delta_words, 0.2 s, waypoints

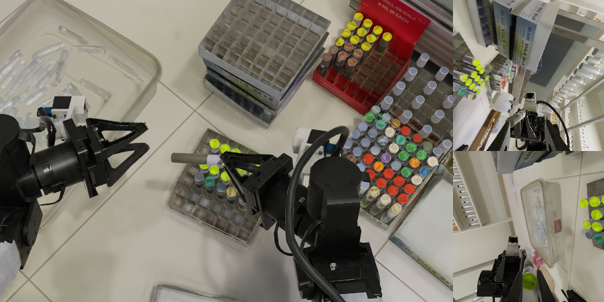R 6 757 254, -70 34 63, 17 93 -32, 13. L -123 753 286, 88 18 43, 3 -94 34, 35. Camera 970, 0 94 34, 100 0 0

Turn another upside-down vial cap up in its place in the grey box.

R left 5 down 2 away 11 tipaway 7 ccw 5 tipright 13 close 13 L left 13 down 7 away 7 tipnear 1 ccw 2 open 1
